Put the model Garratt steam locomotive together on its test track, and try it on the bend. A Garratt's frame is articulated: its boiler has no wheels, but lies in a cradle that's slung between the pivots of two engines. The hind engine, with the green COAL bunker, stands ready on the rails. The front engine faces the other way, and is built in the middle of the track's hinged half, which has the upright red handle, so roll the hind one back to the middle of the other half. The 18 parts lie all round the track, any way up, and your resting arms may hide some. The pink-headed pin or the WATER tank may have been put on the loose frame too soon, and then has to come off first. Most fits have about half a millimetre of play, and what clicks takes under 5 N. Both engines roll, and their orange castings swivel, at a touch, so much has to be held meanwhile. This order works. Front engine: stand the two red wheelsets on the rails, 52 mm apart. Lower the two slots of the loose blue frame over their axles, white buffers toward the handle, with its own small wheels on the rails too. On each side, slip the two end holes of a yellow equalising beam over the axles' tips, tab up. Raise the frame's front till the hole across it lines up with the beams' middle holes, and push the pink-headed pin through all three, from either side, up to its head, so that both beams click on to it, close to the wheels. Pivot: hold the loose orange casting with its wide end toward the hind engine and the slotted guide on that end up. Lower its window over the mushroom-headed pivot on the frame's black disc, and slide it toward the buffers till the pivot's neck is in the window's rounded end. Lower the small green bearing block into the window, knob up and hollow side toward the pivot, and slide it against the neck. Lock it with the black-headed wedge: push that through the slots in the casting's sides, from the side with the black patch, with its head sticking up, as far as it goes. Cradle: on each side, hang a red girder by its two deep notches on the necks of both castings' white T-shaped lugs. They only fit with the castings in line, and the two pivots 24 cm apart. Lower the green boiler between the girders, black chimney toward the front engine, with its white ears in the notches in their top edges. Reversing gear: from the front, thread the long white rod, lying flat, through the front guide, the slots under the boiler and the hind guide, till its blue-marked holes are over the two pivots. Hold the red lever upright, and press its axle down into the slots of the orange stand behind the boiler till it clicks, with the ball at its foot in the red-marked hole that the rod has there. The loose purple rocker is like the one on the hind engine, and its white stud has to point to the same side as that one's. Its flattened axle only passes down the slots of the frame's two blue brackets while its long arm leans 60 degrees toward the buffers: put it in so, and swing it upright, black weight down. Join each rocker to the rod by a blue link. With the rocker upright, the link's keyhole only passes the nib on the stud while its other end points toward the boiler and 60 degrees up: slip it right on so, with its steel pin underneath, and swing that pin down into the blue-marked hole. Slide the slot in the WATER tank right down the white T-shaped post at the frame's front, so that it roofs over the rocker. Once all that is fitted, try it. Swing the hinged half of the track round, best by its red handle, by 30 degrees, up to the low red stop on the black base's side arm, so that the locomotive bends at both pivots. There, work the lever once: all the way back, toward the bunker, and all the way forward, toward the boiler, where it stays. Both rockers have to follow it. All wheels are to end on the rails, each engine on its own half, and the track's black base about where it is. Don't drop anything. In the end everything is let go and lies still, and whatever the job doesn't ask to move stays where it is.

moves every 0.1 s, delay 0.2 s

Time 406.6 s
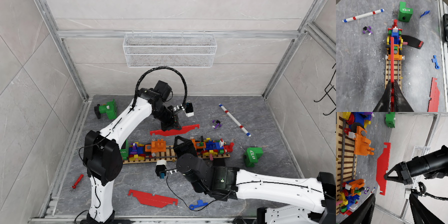C550 R509659343470532590475406525064 L512672372562578502510495401006

L497538517505501505495
L497529517504500504495
L498527515503499503495
L498527513502499504495
L498528511501499504495
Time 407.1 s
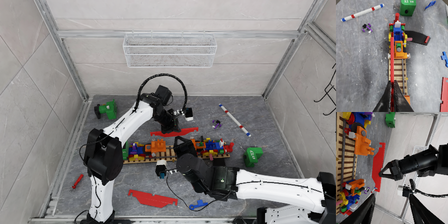C550 R509659343470532590475406525064 L512679374561579504508499400006

L498527511501499504495
L498527510501499504495
L498527510501499504495
L497527510501499504495
L498524510501499504495
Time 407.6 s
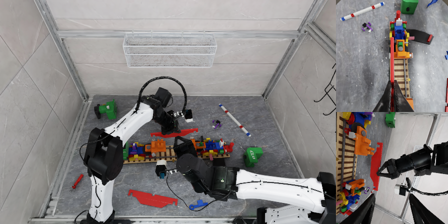C550 R509659343470532590475406525064 L512682374561579504507500400006

L497522510500499504495
L497520509500498504495
L497519509500498504495
L497518509500498504495
L497518509500498504495
